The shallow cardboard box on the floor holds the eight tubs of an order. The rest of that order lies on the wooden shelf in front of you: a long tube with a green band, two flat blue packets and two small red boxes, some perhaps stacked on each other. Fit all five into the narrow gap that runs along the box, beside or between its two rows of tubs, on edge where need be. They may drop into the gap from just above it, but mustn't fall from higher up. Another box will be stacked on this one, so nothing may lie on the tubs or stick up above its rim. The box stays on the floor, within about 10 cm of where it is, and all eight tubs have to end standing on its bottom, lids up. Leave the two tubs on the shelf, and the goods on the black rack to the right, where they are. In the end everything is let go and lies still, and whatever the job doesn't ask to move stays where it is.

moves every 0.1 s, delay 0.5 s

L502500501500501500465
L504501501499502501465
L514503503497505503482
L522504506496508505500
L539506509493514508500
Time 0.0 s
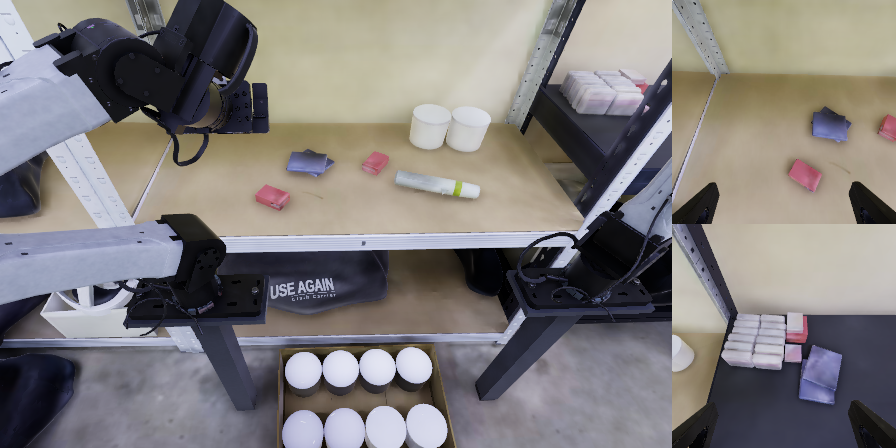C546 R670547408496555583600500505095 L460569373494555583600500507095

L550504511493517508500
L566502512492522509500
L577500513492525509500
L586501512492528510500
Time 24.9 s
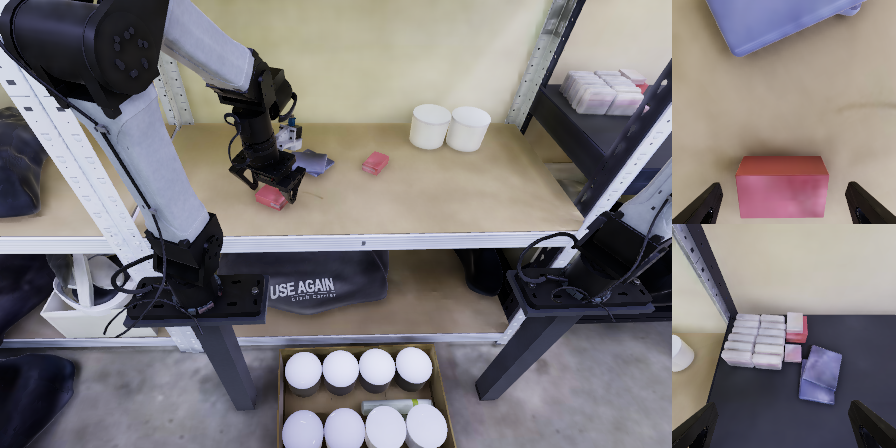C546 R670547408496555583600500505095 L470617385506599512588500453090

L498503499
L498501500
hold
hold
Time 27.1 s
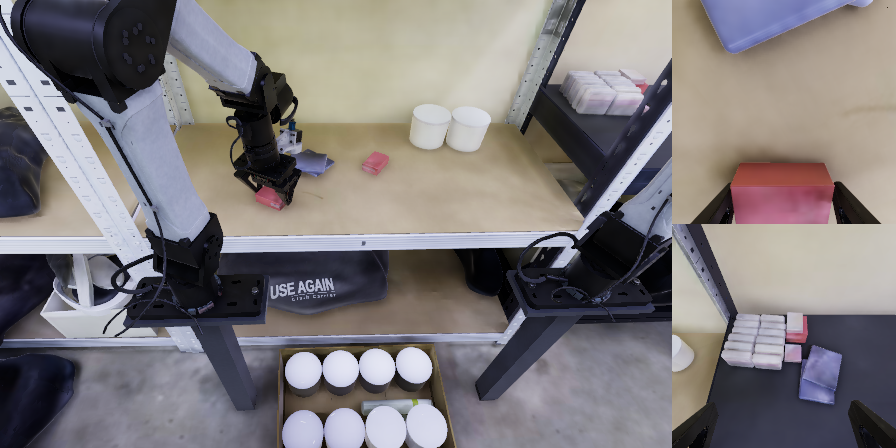C546 R670547408496555583600500505095 L470619384505599509589499454067

L500500500500500500494
L500500500500500500494
L500500500500500500494
L500500500500500500494
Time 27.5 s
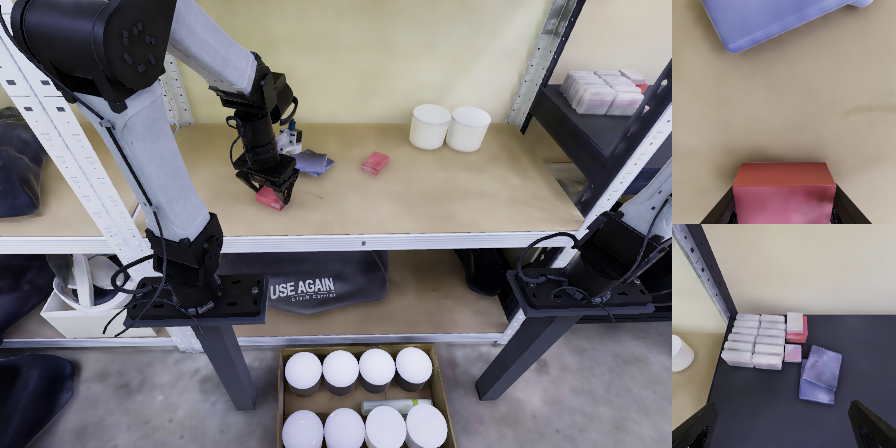C546 R670547408496555583600500505095 L470619384505599509589499454059

L500500500500500500494
L500500500500500500495
L500500500500500500507
L500498500
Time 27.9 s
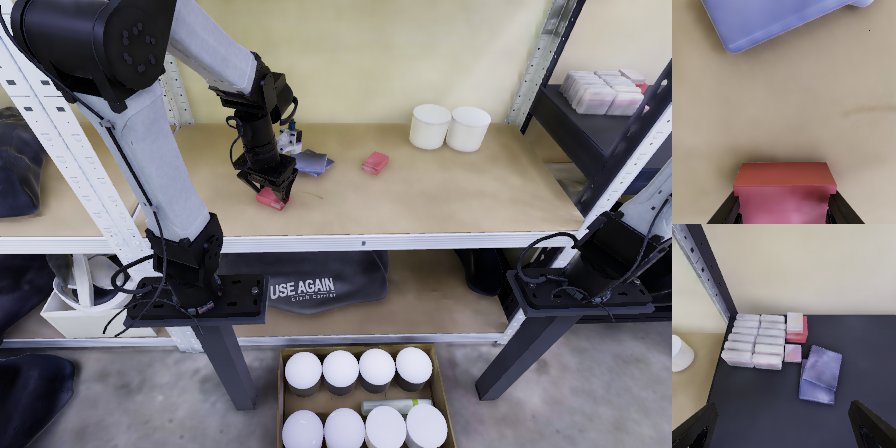C546 R670547408496555583600500505095 L470619384505599509589499454054

L500496500
L500487500
L500478500
L505462497500499501500
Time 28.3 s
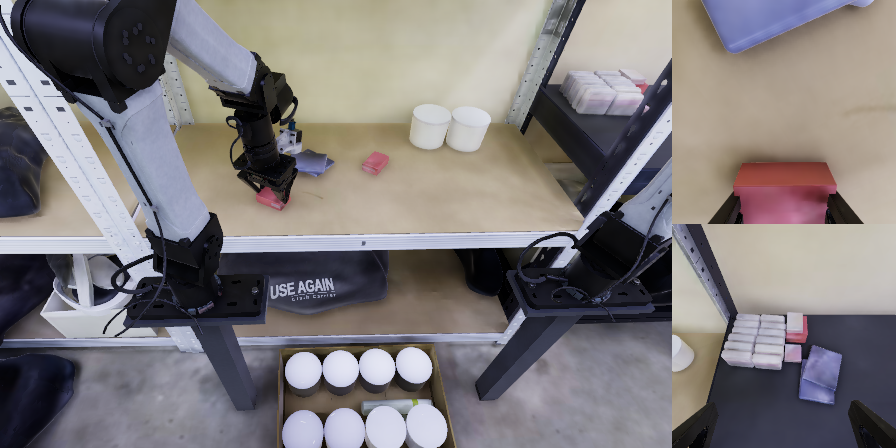C546 R670547408496555583600500505095 L470619384505599509589499454054

L511448495501498501500
L527446480501496502500
L541453464498496502500
L549469447495494503500
L548479442494491503500
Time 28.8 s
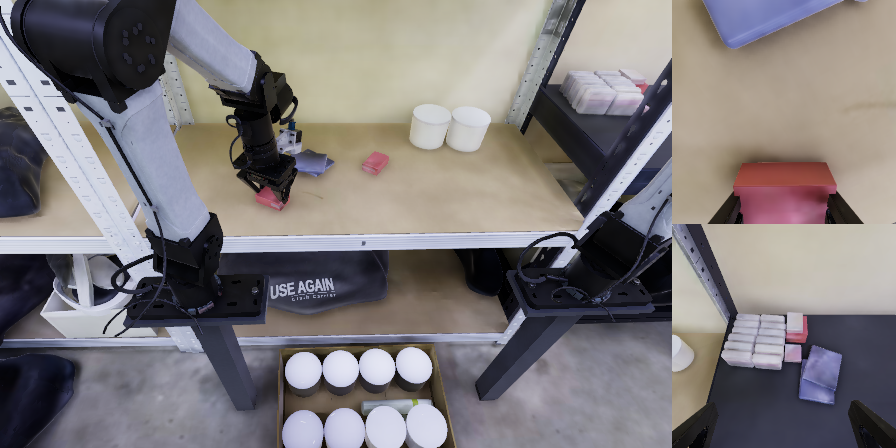C546 R670547408496555583600500505095 L470618384505600507589499455054

L547486442495489503500
L548488444497488502500
L550497445498487501500
L551507445498486502500
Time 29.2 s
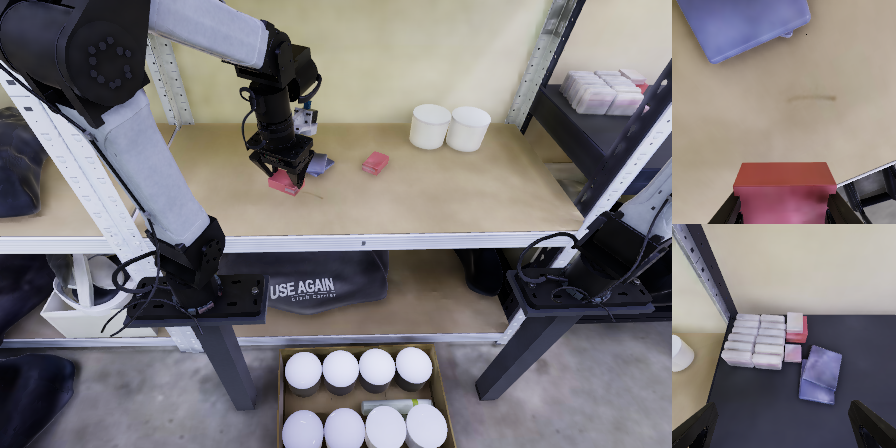C546 R670547408496555583600500505095 L483605377504600508589500454054

L550518446498486501500
L554523450499486499500
L558529454500486496500
L561533454500487494500
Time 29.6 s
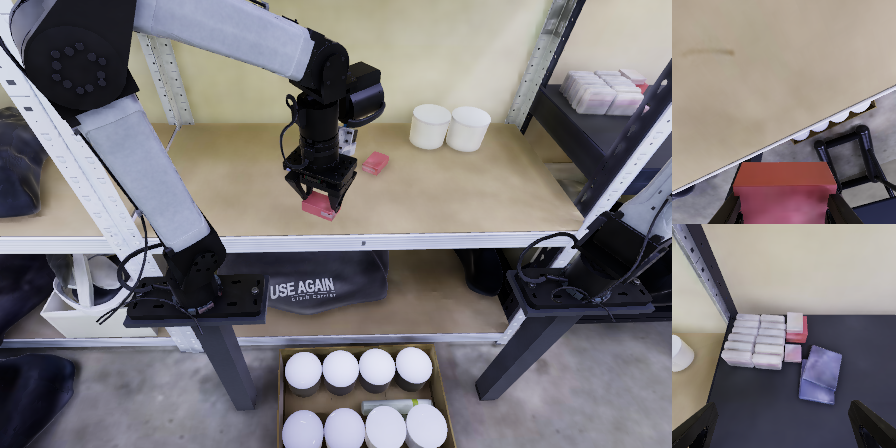C546 R670547408496555583600500505095 L500604357501600503590500456054

L561540457500487493500
L560545460499488492500
L558554471498488492500
L555560479498488491500
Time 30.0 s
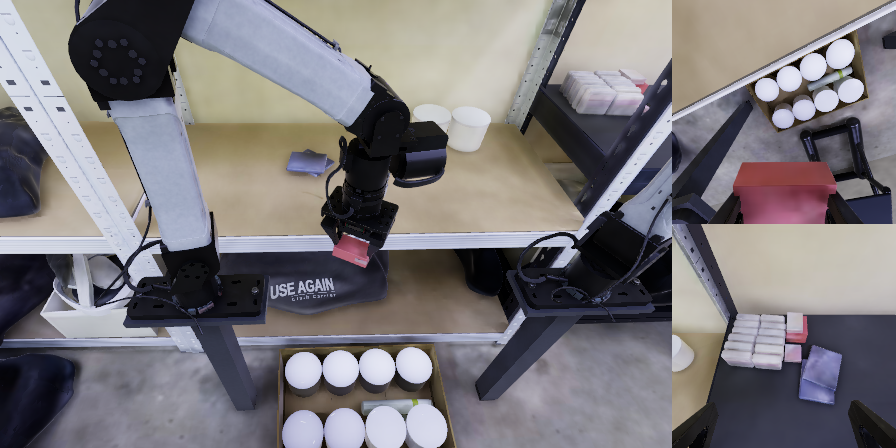C546 R670547408496555583600500505095 L513614339493600500592506462054

L551565488498488491500
L549567492498489490500
L548568496498490489500
L548569499498490489500
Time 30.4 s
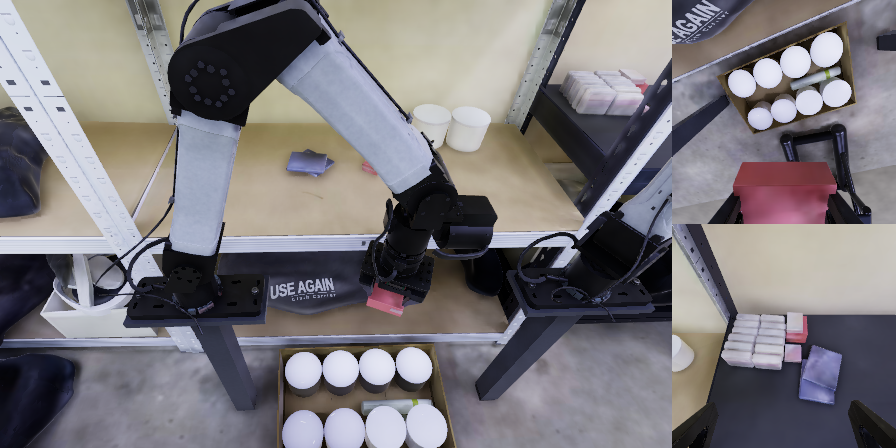C546 R670547408496555583600500505095 L528632327494600501595506471054

L547570502499490489500
L547571504500490489500
L545569504502489489500
L542566503503489490500
